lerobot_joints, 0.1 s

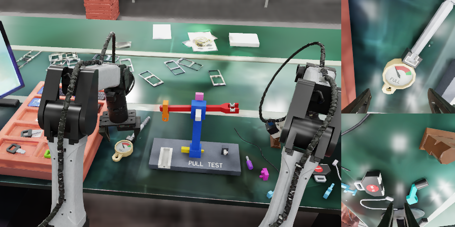R joints -20 126 107 -64 12 -114, 419 -389 86, 5 -24 -97, 100 6 4, 16. L joints -3 119 91 -62 0 -14, 396 178 59, 2 -1 -100, 18 -98 1, 82. Camera -262 -45 730, 76 8 -64, 10 -99 0
{"right_j1.pos": -19.9, "right_j2.pos": 125.8, "right_j3.pos": 107.4, "right_j4.pos": -63.8, "right_j5.pos": 12.4, "right_j6.pos": -113.8, "right_grip.pos": 18, "left_j1.pos": -3.4, "left_j2.pos": 118.7, "left_j3.pos": 91.2, "left_j4.pos": -61.6, "left_j5.pos": 0.4, "left_j6.pos": -13.6, "left_grip.pos": 88}

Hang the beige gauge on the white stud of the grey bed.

{"right_j1.pos": -19.9, "right_j2.pos": 125.8, "right_j3.pos": 107.4, "right_j4.pos": -63.8, "right_j5.pos": 12.4, "right_j6.pos": -113.8, "right_grip.pos": 18, "left_j1.pos": -3.4, "left_j2.pos": 119.8, "left_j3.pos": 88.8, "left_j4.pos": -56.9, "left_j5.pos": 0.5, "left_j6.pos": -13.6, "left_grip.pos": 89}
